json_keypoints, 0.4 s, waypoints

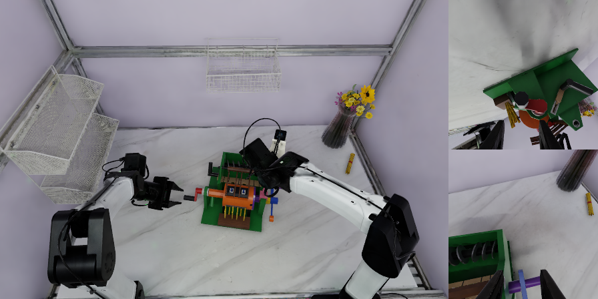R 380 -123 204, 71 -30 -64, -34 -94 6, 36. L 327 201 101, 24 -66 -71, 88 -17 45, 37. Camera -116 60 878, 64 -2 -77, -2 -100 0
{"right": {"points": [295.8, -86.4, 281.1, 390.1, -96.2, 202.4, 370.9, -148.9, 206.0]}, "left": {"points": [298.4, 280.5, 186.3, 351.8, 196.5, 113.4, 301.5, 206.1, 87.9]}}

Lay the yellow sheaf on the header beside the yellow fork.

{"right": {"points": [366.4, -245.0, 247.4, 439.5, -257.4, 148.9, 415.0, -307.8, 153.1]}, "left": {"points": [298.4, 280.5, 186.5, 352.4, 196.4, 113.9, 301.3, 206.1, 87.9]}}
